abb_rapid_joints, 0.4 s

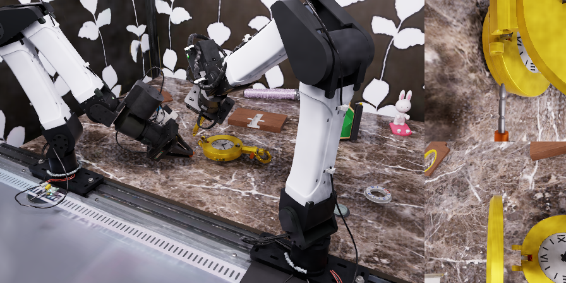R joints 62 88 52 -3 19 52, 246 42 143, 63 49 -60, 20 -85 -48, 11. L joints -59 71 13 21 -14 -75, 188 68 44, 59 -52 -62, 13 -69 71, 9. Camera -500 -400 527, 76 44 -48, 49 -87 -1
T_ROB_R: MoveAbsJ [62.1,87.8,51.7,-2.9,19.4,51.6], vmax, fine, tool0;
T_ROB_R: g_MoveTo 10.5;
T_ROB_L: MoveAbsJ [-58.8,71.4,12.6,21.0,-14.4,-75.0], vmax, fine, tool0;
T_ROB_L: g_MoveTo 9.3;

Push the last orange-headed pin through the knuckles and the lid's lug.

T_ROB_R: MoveAbsJ [61.3,86.6,47.6,1.3,18.9,51.0], vmax, fine, tool0;
T_ROB_R: g_MoveTo 0.0;
T_ROB_L: MoveAbsJ [-57.8,75.6,12.5,26.0,-15.9,-75.0], vmax, fine, tool0;
T_ROB_L: g_MoveTo 0.0;
